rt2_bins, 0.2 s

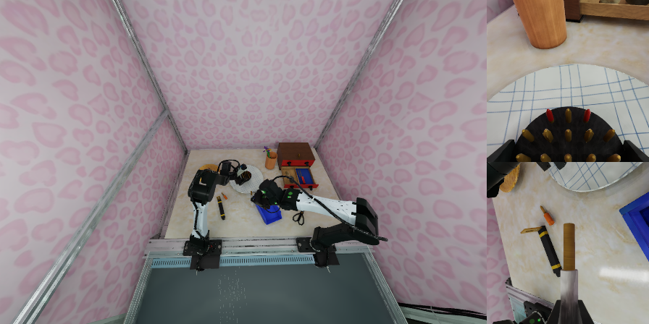R 200 28 159, 33 59 -74, -17 -73 -66, 12. L 437 58 57, 34 -83 -45, -93 -35 -8, 76. Camera -134 87 887, 64 -1 -77, -2 -100 -1

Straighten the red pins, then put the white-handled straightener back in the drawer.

0 128 128 128 128 128 128 255 133 126 123 127 129 129 80
